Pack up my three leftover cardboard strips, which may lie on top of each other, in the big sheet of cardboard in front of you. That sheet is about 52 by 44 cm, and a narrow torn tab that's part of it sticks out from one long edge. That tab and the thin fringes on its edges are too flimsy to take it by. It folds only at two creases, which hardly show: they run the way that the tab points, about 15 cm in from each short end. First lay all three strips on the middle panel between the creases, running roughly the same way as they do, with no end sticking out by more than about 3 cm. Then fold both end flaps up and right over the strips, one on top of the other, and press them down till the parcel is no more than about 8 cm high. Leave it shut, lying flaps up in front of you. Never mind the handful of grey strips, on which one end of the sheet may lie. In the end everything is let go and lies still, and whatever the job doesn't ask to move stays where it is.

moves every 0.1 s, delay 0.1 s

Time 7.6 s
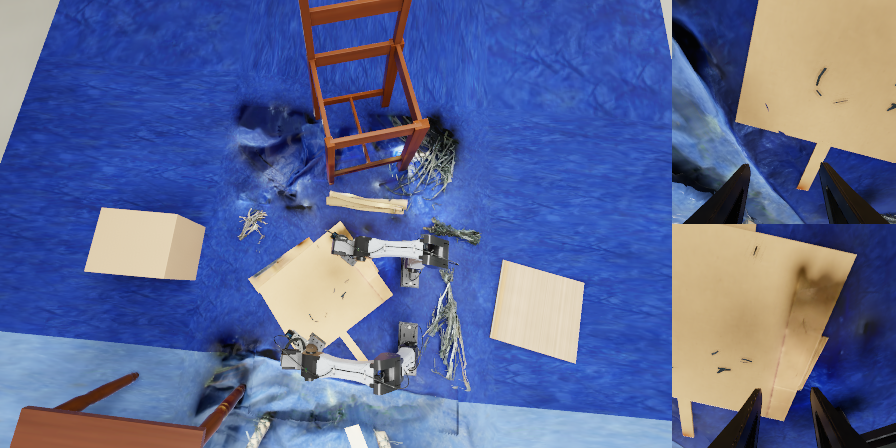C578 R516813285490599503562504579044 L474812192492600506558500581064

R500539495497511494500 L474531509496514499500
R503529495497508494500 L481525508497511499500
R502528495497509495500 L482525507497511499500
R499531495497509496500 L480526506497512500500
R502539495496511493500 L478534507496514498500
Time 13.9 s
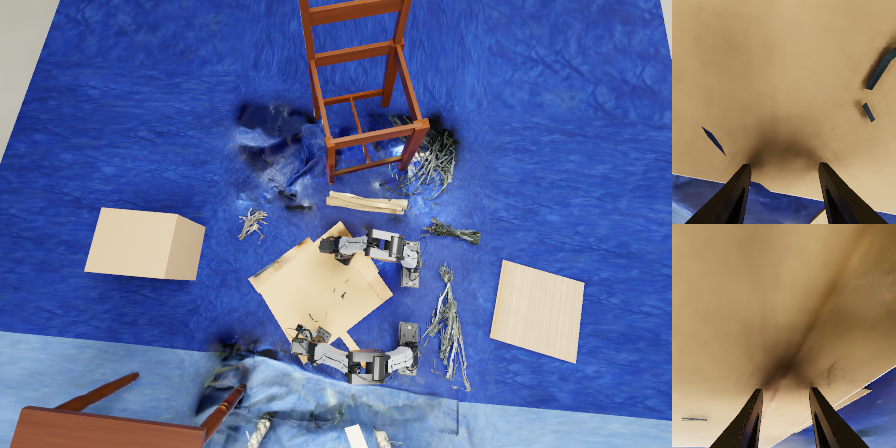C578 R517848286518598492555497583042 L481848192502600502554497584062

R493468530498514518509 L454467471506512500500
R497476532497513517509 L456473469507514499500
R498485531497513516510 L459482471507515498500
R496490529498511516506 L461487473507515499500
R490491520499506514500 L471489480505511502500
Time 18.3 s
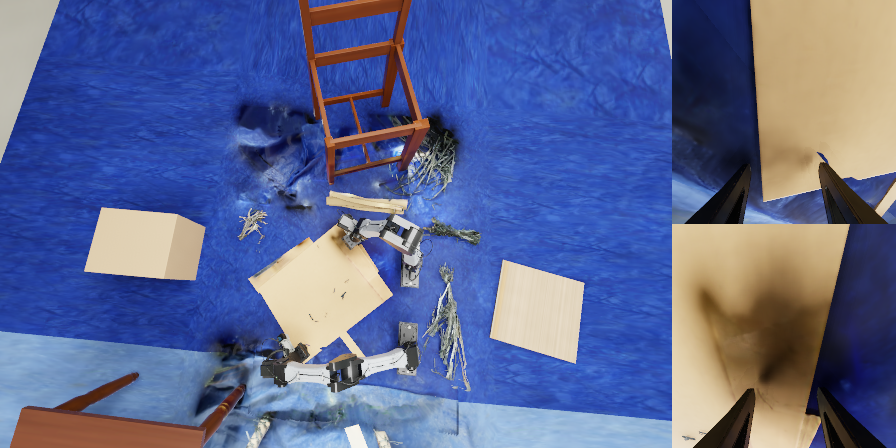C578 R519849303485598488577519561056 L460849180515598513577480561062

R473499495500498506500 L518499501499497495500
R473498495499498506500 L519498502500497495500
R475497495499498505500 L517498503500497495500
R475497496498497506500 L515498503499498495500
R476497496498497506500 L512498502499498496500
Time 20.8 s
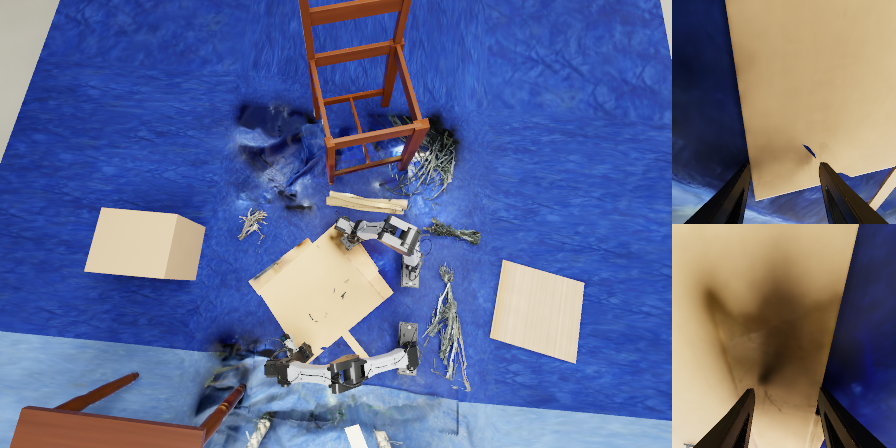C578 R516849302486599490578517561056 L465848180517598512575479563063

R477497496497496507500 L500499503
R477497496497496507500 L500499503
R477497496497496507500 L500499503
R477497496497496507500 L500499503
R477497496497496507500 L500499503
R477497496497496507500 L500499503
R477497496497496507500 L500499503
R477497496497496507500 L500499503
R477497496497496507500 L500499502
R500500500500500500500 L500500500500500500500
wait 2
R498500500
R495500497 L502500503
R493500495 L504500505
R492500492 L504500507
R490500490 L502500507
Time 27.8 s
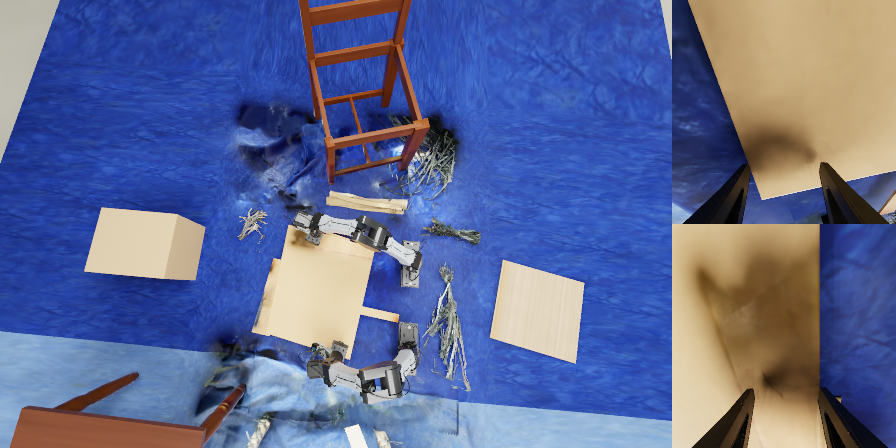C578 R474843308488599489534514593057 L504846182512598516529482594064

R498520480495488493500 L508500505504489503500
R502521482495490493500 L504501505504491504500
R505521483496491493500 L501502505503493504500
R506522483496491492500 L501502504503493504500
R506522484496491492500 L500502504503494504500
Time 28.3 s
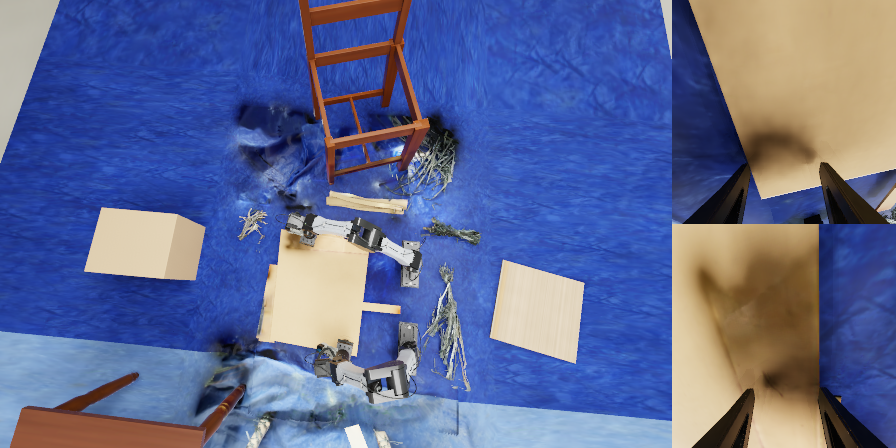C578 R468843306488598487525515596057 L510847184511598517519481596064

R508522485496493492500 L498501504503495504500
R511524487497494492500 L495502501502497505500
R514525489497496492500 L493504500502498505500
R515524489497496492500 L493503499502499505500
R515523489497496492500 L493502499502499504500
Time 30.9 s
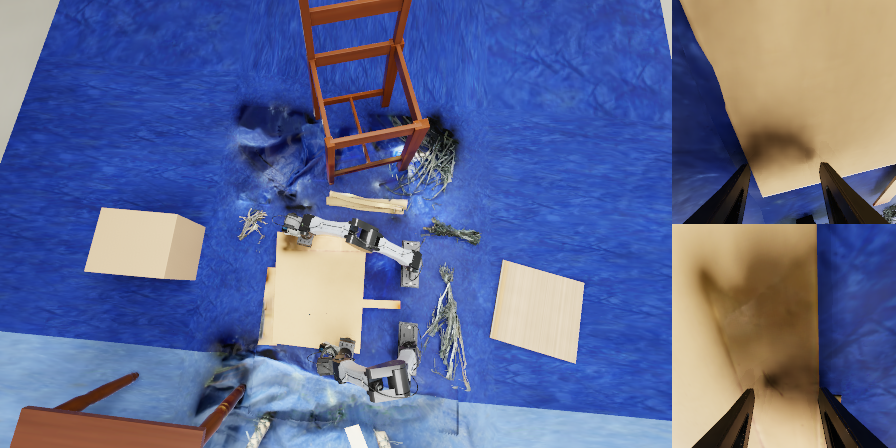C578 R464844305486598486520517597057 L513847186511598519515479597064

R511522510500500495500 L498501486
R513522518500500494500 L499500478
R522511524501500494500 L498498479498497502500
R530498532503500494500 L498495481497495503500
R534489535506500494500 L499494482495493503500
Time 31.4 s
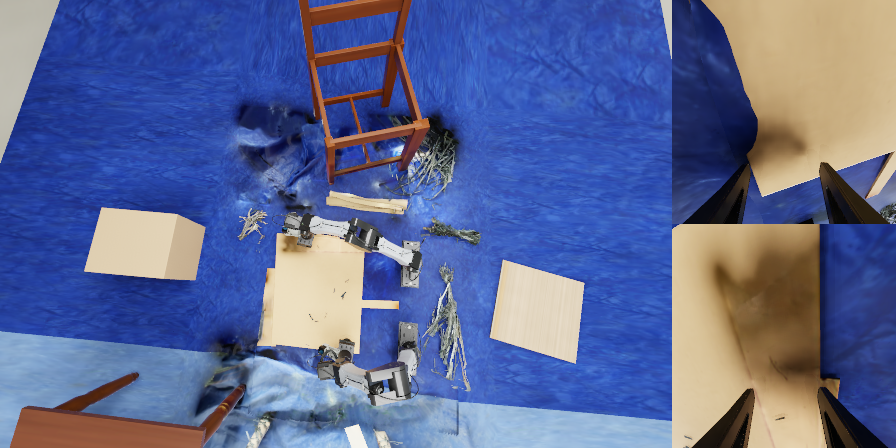C578 R465845303487597480519522596057 L511847185508596525514474595064

R539484546510501496500 L501494477492490503500
R540481552512501497500 L506497476491488501500
R543483553513500497500 L510499476491487499500
R547489553513500495495 L510502476490489498500
R550493553513500494495 L510505476490491496500
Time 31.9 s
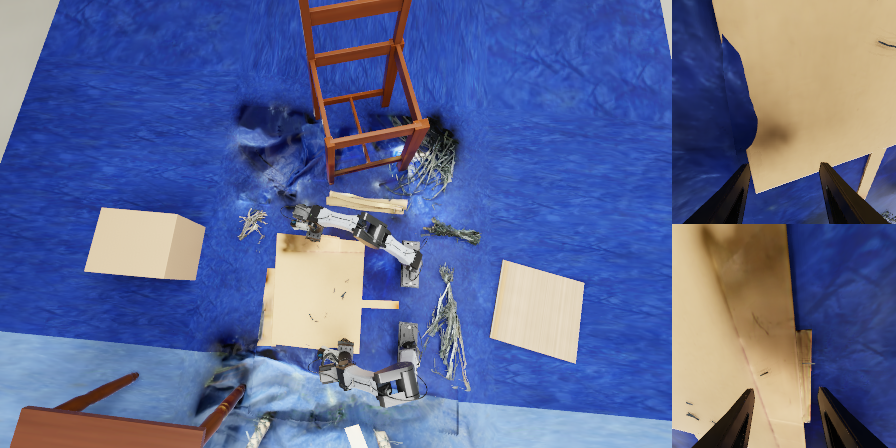C578 R475838309489597478520524595057 L509842186499596529510471595064

R551495553513500494500 L510507476489493496500
R552496553513499494500 L510508476489494495500
R553496553513499493500 L510508476489495495500
R552496552514499493500 L509507476489495496500
R554497550513498493494 L509507478489496496500
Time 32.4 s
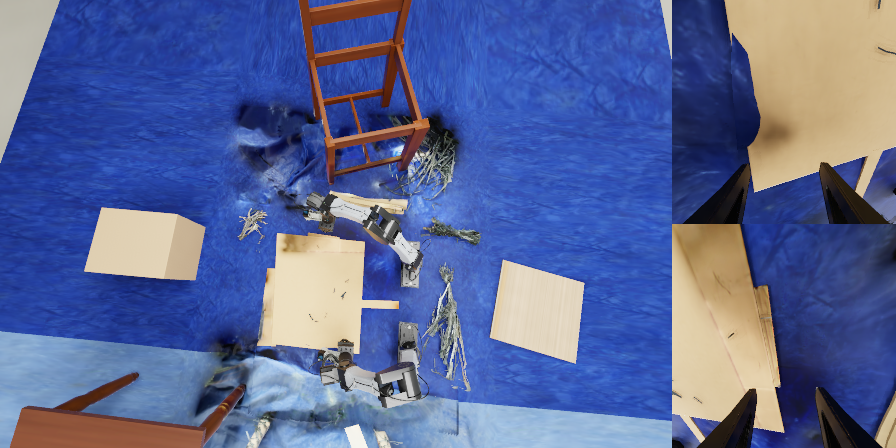C578 R490834320490597480522522595053 L509842185497596529506471596064

R556497549513498492494 L507506481490498496500
R556498549513498492500 L504504485492499498500
R558499548513498491500 L503503489493500498500
R559500547512498491500 L502502493495500499500
R559501546512498490500 L501501496
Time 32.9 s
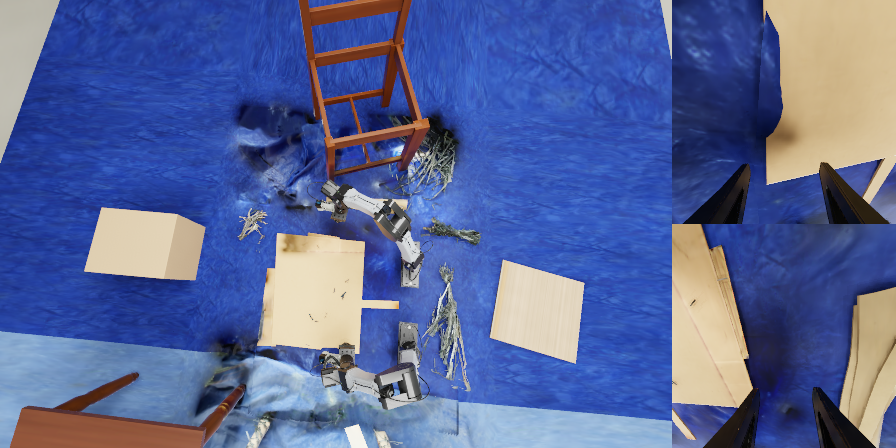C578 R503831330490598483522518596047 L511843181499597523502477597064

R560502545511498490494
R561502544511498489494
R559502541511498489500
R551503534510498489500
R547505529510498489500
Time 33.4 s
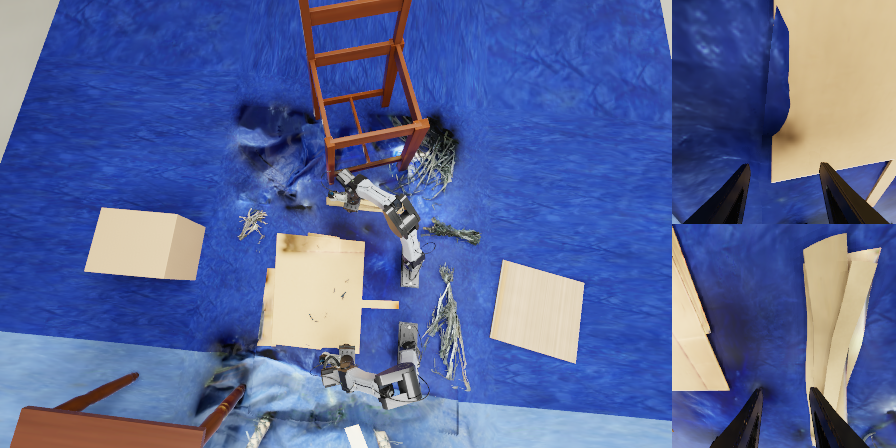C578 R517830341491599487523514596042 L511844180500598520502480598064

R544507527509498488500
R543507527509499488500
R542507527509499489500
R540507524509499489500
R538507522509499489500
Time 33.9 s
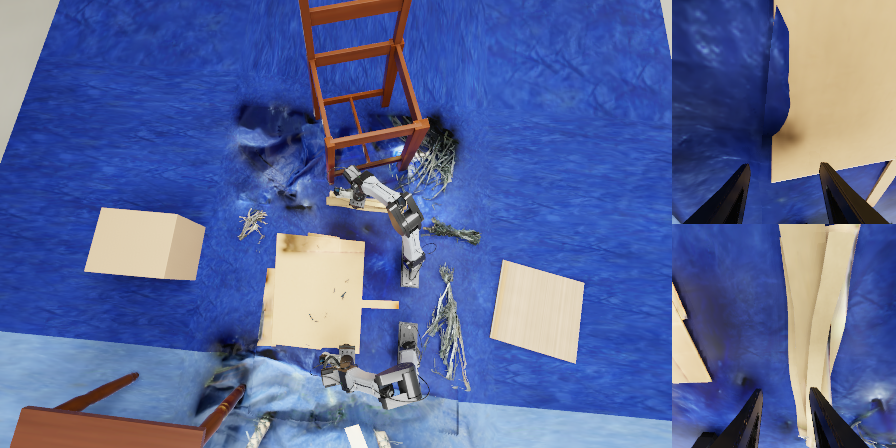C578 R525831347493599490522511597042 L511844180500598520502480598064

R536506521508500488500
R536505521508500489500
R537505522508500489500
R536505521508500489500
R534505519508500489500
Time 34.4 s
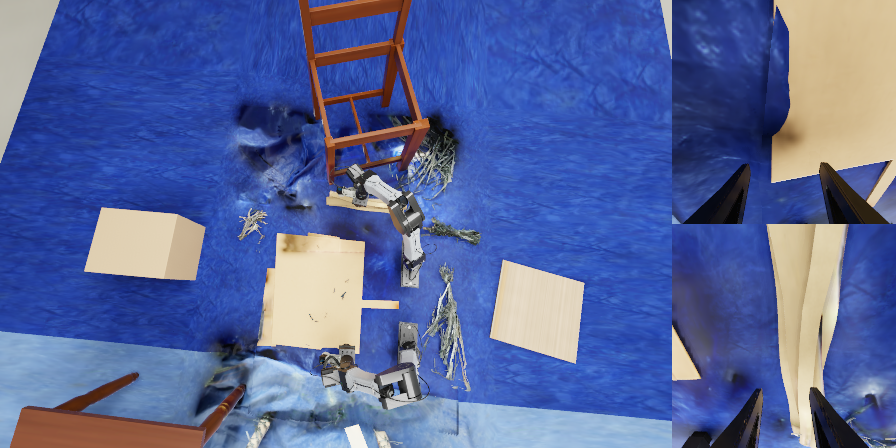C578 R528832349495599491521510597042 L511844180499598520502480598064

R531505517507500489500
R530504516507501489500
R530504516507501489500
R530504516507501490500
R529504515507501490500
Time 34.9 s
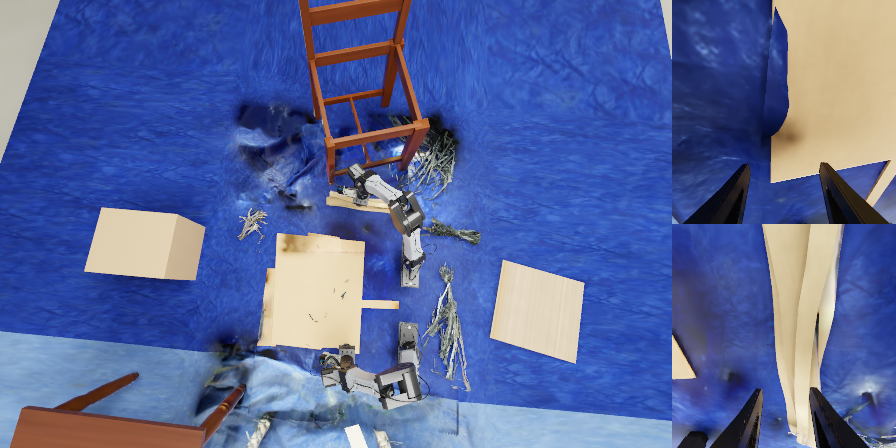C578 R529832350495600492521509597042 L511843180499598520502480598064

R526502513506501490500
R518500510505500492500
R512499508504499494500
R508499505503500495500
R505500503502500497500
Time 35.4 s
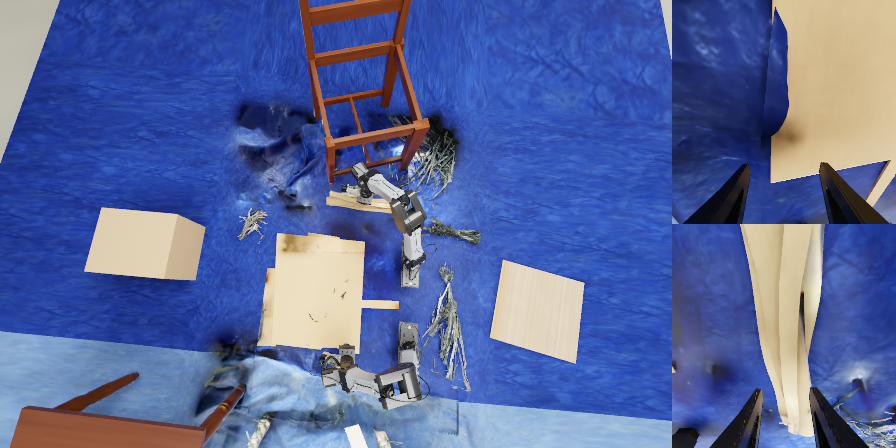C578 R535833353502600496522503598042 L511843180499598520502480598064

R503500502
hold
hold
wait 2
R505505498
R510510497500500502500
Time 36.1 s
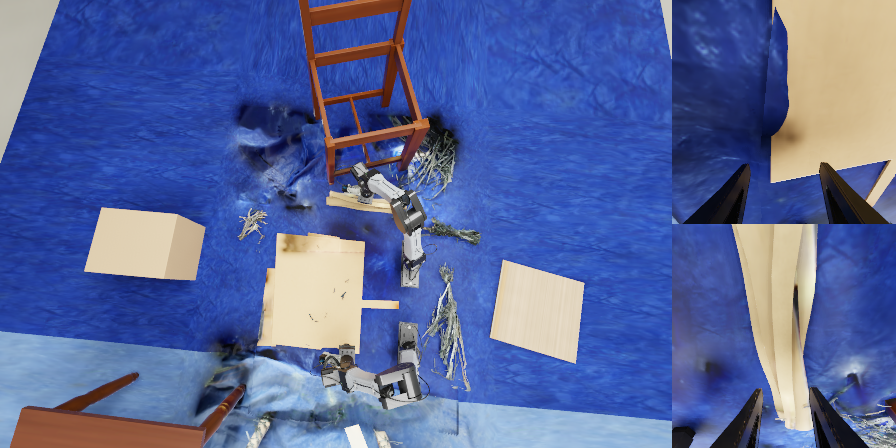C578 R536833353504600498522501598042 L511843180499598520502480598064

R513516495
R511518494499500502500
R505521495
R500521496
R497521496498499502500
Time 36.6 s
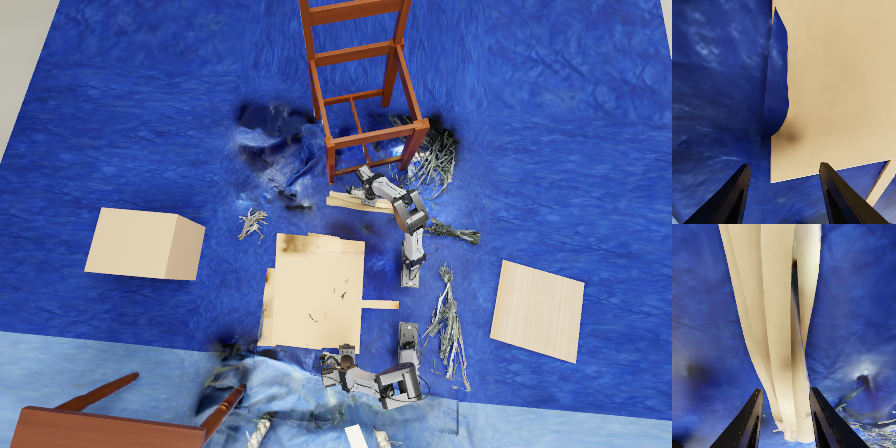C578 R541839353502600501523499597042 L511843180499598520502480598064

R498523494496499501500
R499523492495500500500
R499523492494500499500
R499522492495500499500
R499522494495500500500
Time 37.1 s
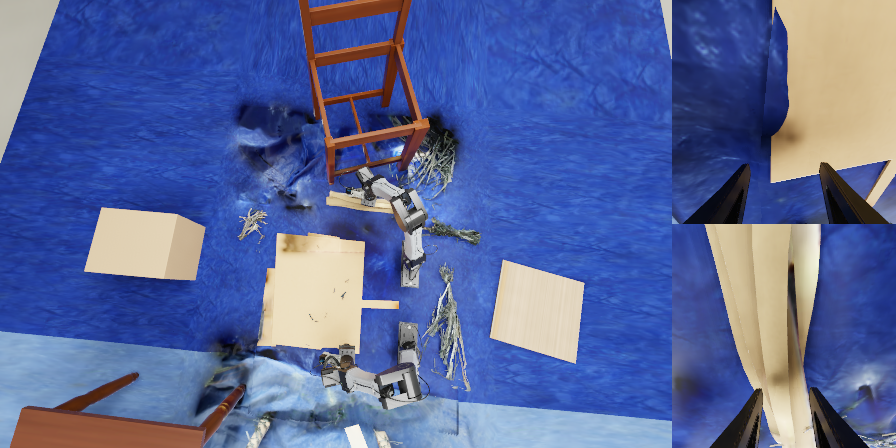C578 R540843354501600502522498597042 L511843180499598520502480598064

R499522494495500500500
R499522492495500500500
R499519492495500500500
R500516492495500500500
R500515492495500500500
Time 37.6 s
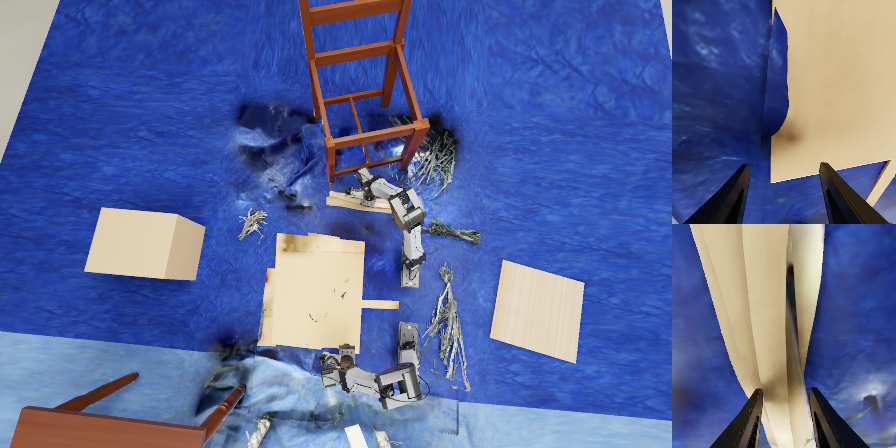C578 R540845354501600502522498597042 L511843180499598520502480598064

R500515492495500500500
R500515492495500499500
R500515492495500499500
R500511494496500500500
R500509494497500500500
R499509494497500500500
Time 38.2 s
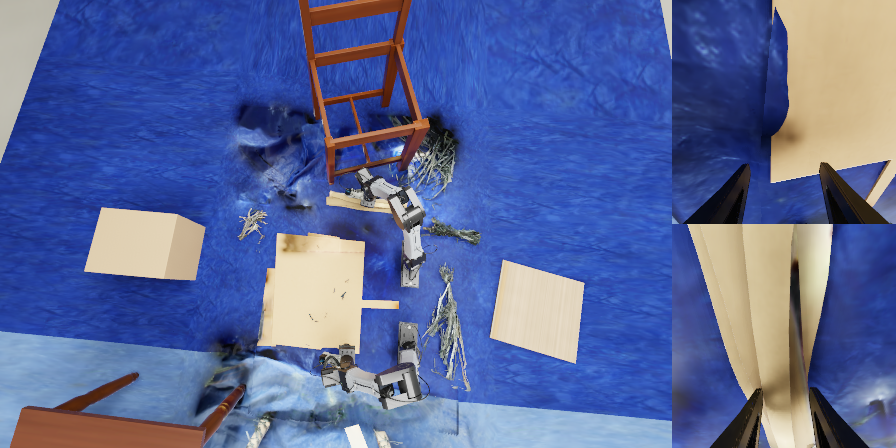C578 R540847354501600501522499597042 L511843180499598520502480598064

R500509494497500499500
R500508495497500500500
R500508495497500500500
R500508495497500499500
R499508495
R500508495
R500508495
R500508495
R500508495
R499505495
R499502495
R499502495497500499473
R499502497498500500473
R500502498499500499487
R500502498499500499489
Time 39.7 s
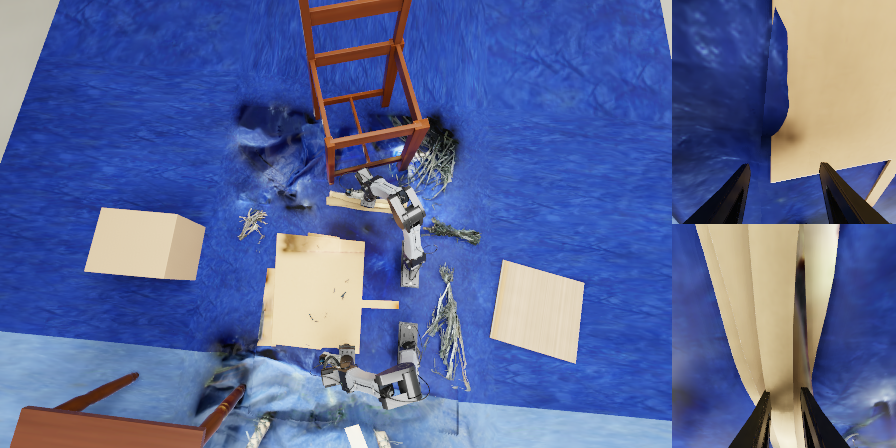C578 R540847353500600499522501597027 L511843180499598520502480598064

R499502498499500499489
R500502498499500499489
R500479499
R500455499
R497458504
R491463516508500504490
R490471519510500505490
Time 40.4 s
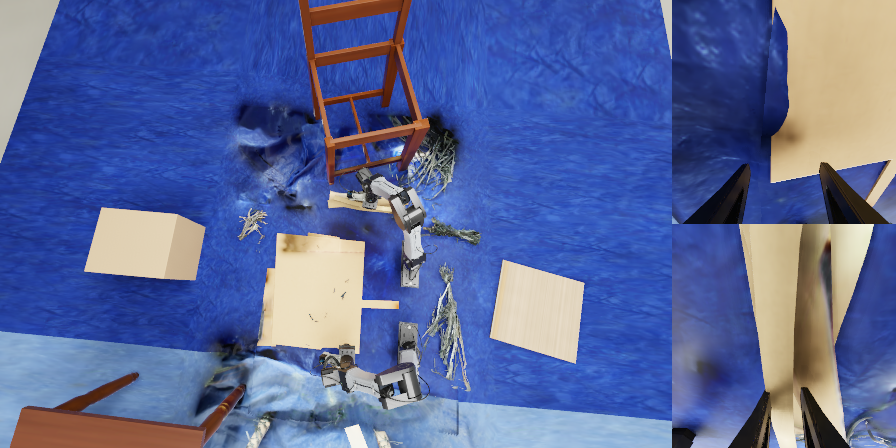C578 R542843348505599489523509597027 L511843180499598520502480598064

R491475517509500504490
R492475516508500504490
R492475515508500504490
R492478514508500504490
R495485509505500502490
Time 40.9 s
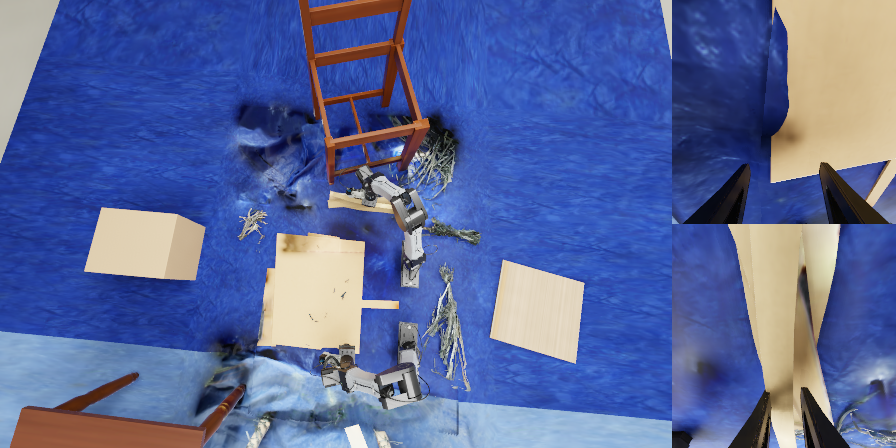C578 R541840351503600494523506597027 L511843180499598520502480598064

R499494503
hold
hold
hold
R494500486500499499490
R488498472500498499490
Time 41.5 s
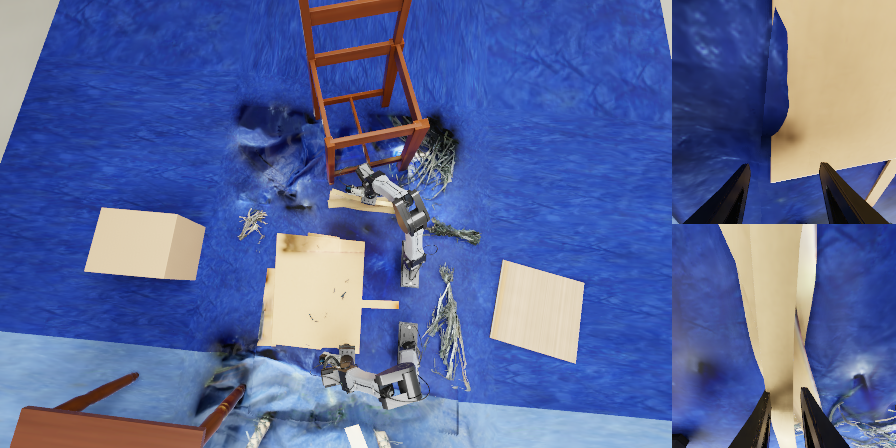C578 R539836353501600498522502597027 L511843180499598520502480598064

R484497459499497499490
R491500468
R493504468
R492506464498501499490
R488505455
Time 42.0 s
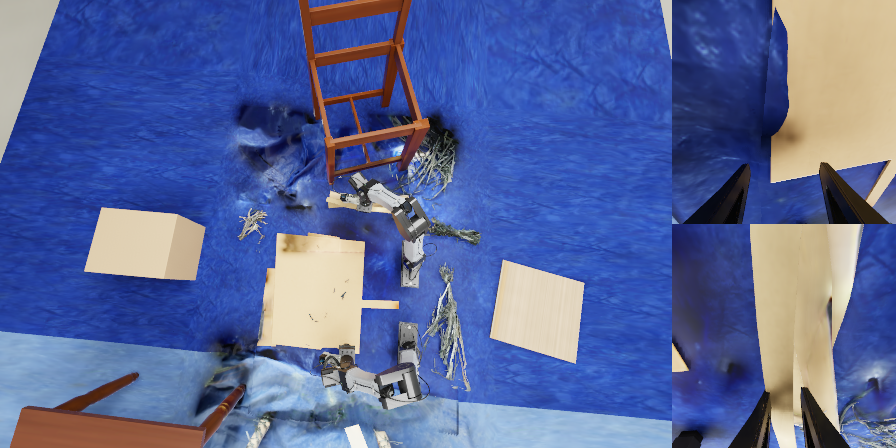C578 R533833342501600499518501598027 L511843180499598520502480598064

R492504468
R493505469499502500490
R491506465499502500490
R488506456498500499490
R493506467
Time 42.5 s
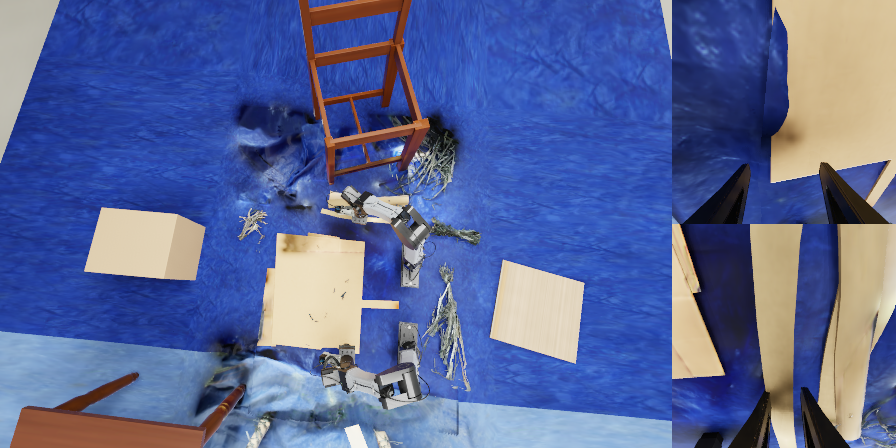C578 R527833328501600500514500599027 L511843180499598520502480598064

R494506469
R493507465499502499490
R489507457
R494506469
R495506470498503499490
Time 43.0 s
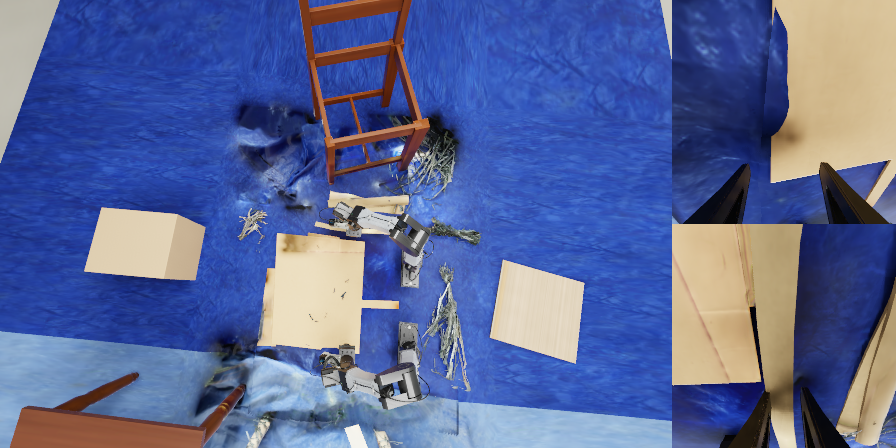C578 R520833315501600500511500599027 L511843180499598520502480598064

R494507466498503499490
R490507458
R496507469499502498490
R496507470499503498490
R494508467499503498490
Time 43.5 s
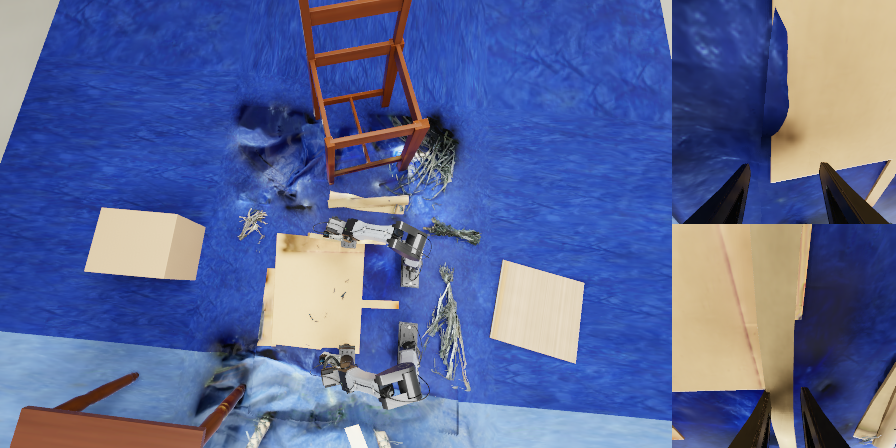C578 R515833303500600500510500599027 L511843180499598520502480598064

R490508460
R495508472499502498490
R493509473499503498490
R489509470499503498490
R484510461499501498490
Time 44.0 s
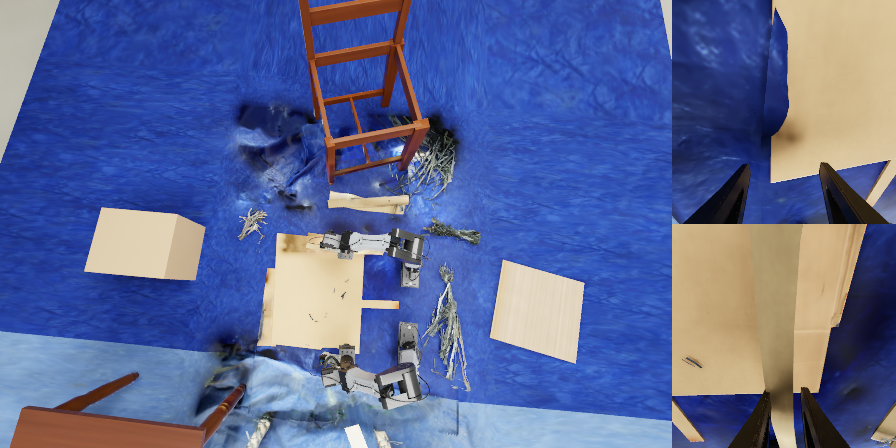C578 R511833290500600500509500600027 L511843180499598520502480598064

R489509474
R490510474499503498490
R488510470499503498490
R485511461
R491510473499502497490
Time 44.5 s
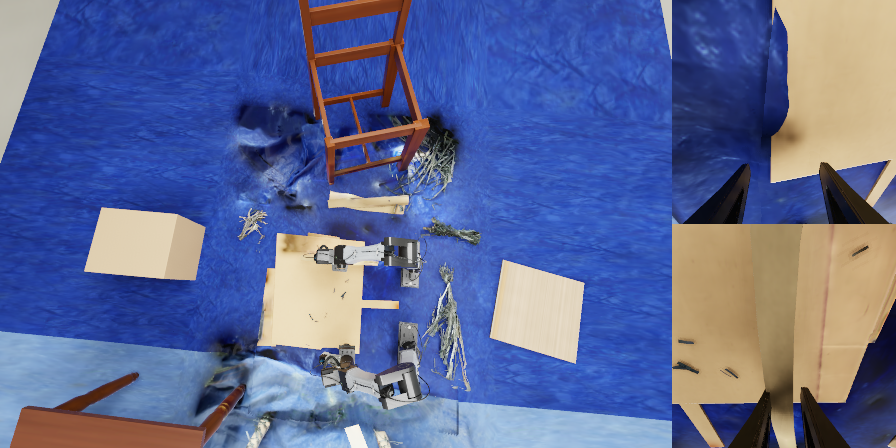C578 R505833278499600500507500600027 L511843180499598520502480598063

R492511474499502497490
R489511471499502497490
R485512462
R491512472500501497490
R492512473500501497490
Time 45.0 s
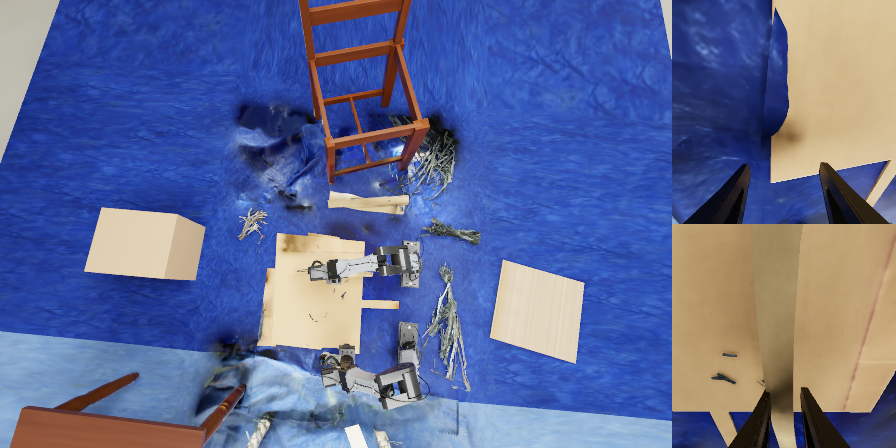C578 R498834265499600500505500600027 L511843180499598520502480598063

R490513470500501497490
R485514463
R492513474500501497490
R492514475500501497490
R490515471500501497490
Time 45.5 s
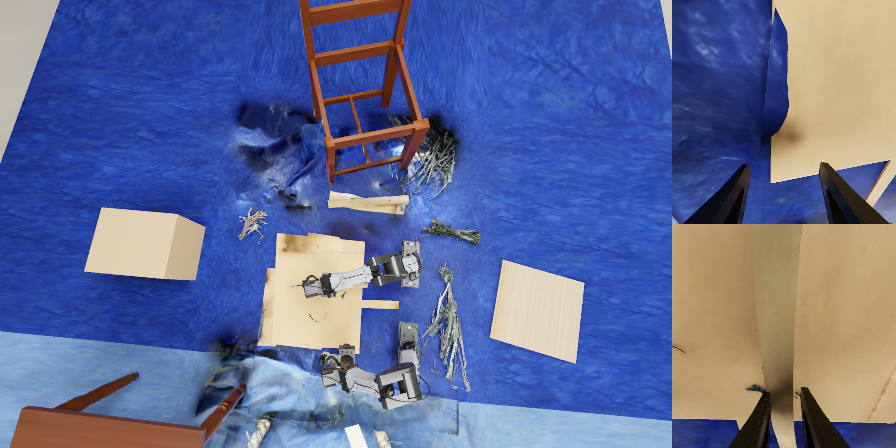C578 R492835251499600499503501600027 L511843180499598520502480598063

R485517462
R493516473500500497490
R493519475500501497490
R491522473501501496490
R487526466501501497490
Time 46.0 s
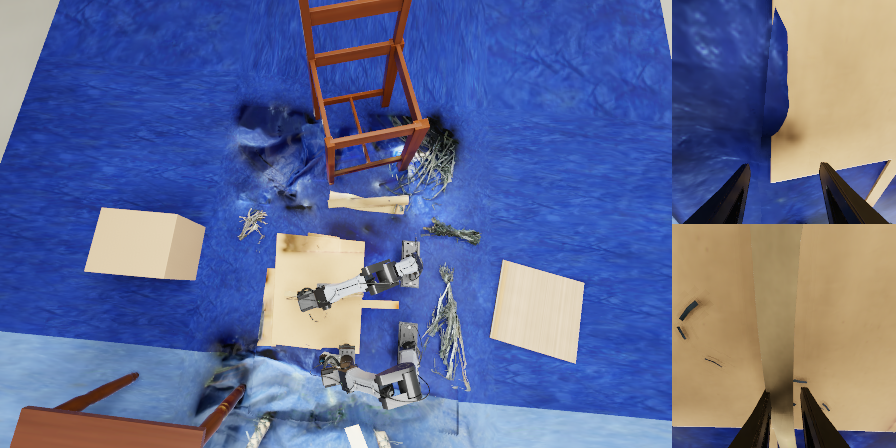C578 R486837239499600499502501600027 L511843180499598520502480598063

R495533476501501497490
R501536490501502497490
R502534500501502497490
R504532503501502497490
R505526504501501496490
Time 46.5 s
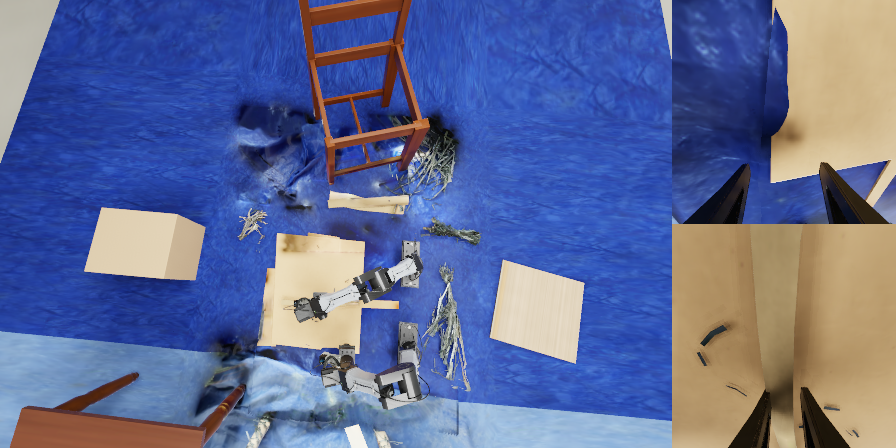C578 R483844231499600499501501600027 L511843180499598520502480598063

R507523504501501496490
R508521505501501495514
R508519505501501496511
R508519504501501496507
R508519504501501496500
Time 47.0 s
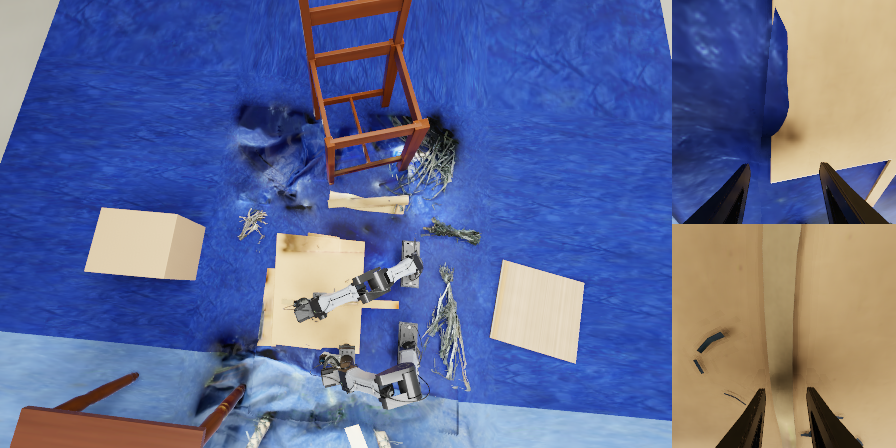C578 R482846231498600499501501600038 L511843180499598520502480598063

R509517504501501495500
R508512504501501496500
R506495502
R503480501
R509469517500501500504
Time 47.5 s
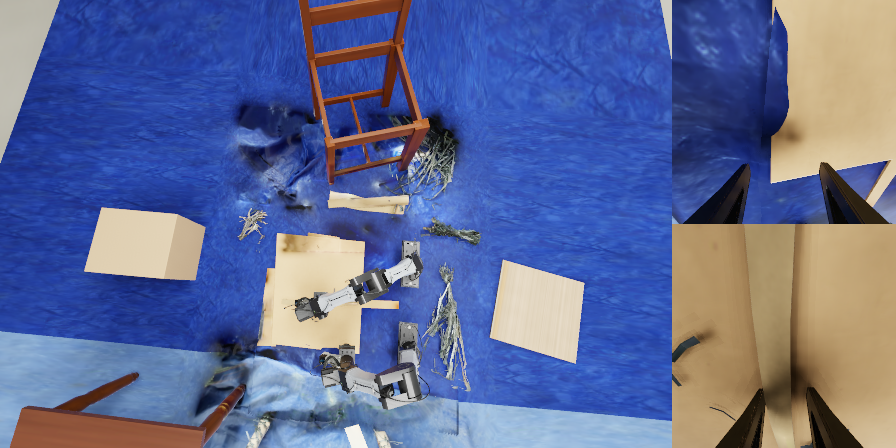C578 R484850232502600500502500600038 L511843180499598520502480598063

R512458532
R510456541498501505510
R506461543498500506508
R509471540499498505500
R507481525499497504500
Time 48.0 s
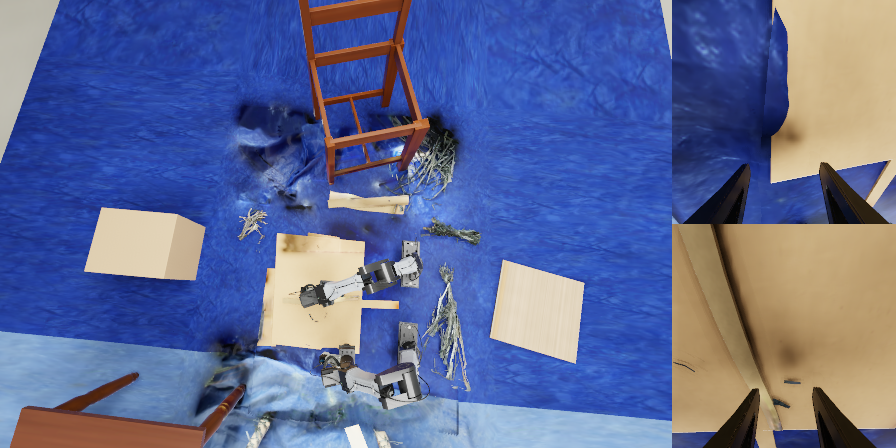C578 R492841246505600500507499600048 L511843180499598520502480598063

R507482526499496504506
R507481530499497505506
R510479538499497504500
R503480527499497505500
R504482526499496505506
